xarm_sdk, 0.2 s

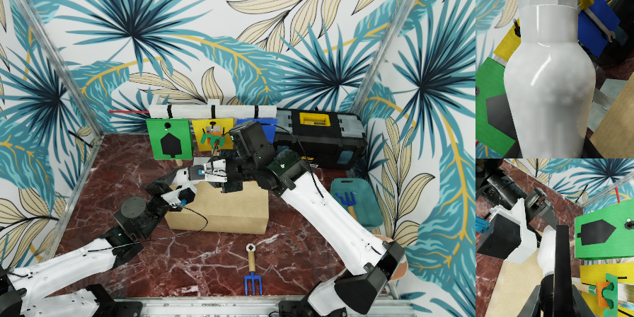R 276 1 349, 33 72 -61, 82 10 56, 29. L 321 92 265, 90 -43 -1, -27 -54 -80, 44. Camera -108 -64 896, 62 -2 -78, 0 -100 2
right.set_servo_cartesian([275.7, 1.3, 349.0, 137.5, -33.7, 123.9])
right.set_gripper_position(261)
left.set_servo_cartesian([321.2, 91.8, 265.0, -90.8, -37.2, -114.8])
left.set_gripper_position(393)

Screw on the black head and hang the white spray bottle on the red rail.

right.set_servo_cartesian([275.8, 1.5, 348.9, 137.4, -33.8, 124.0])
right.set_gripper_position(225)
left.set_servo_cartesian([321.2, 91.8, 264.9, -90.8, -37.2, -114.8])
left.set_gripper_position(361)
